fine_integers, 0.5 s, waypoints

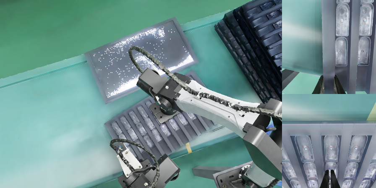R 272 -70 30, -2 -1 -100, 25 -97 0, 5. L 137 87 27, 32 9 -94, 25 -97 -1, 18. Camera 143 60 860, 25 -8 -96, -31 -95 0
27250,-6982,3014,31114,3969,-369,481,13677,8687,2735,-30229,-3885,-5193,1775

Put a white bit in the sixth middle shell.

27303,-7028,4183,31084,3943,-397,404,13687,8679,2735,-30231,-3903,-5203,1548
